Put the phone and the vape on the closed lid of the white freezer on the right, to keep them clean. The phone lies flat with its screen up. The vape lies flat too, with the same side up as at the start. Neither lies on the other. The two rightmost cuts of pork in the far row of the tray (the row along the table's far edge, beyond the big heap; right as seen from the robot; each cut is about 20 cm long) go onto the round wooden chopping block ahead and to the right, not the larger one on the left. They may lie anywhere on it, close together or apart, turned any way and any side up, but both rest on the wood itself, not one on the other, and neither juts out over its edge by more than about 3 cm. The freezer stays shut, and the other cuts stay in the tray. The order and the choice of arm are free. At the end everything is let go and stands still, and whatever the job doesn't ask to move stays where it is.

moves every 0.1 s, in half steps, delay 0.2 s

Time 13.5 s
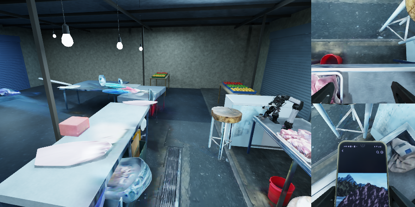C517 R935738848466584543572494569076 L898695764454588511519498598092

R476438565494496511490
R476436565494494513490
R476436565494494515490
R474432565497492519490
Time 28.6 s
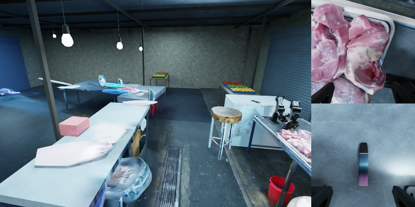C517 R989754806553584491481501402091 L931728714491600499495501600092

R502492500
R504496501
R504498501
R504498501
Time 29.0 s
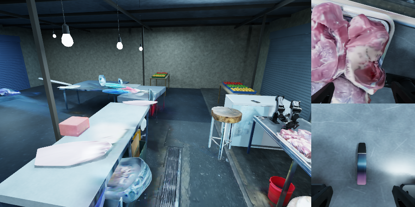C517 R988752805552585489481500402091 L931728715491600499496501600092

hold
hold
hold
hold
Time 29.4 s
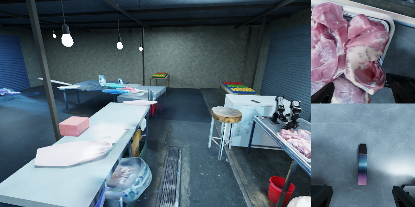C517 R989752805553584490481500402091 L931728715491600499496501600092

hold
R500500500500500500460 L507522503502496500500
R500500500500500500460 L510546502502492500500
R514520496500500500478 L508568501500492502500
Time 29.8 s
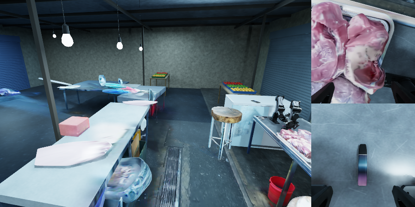C517 R989752805553584490481500402082 L932729715492600500496500600092

R527540492 L496570490493492505500
R535554490 L483560480487494510500
R528560487 L478548475485494510500
R517554479496506503500 L476538473486496512500
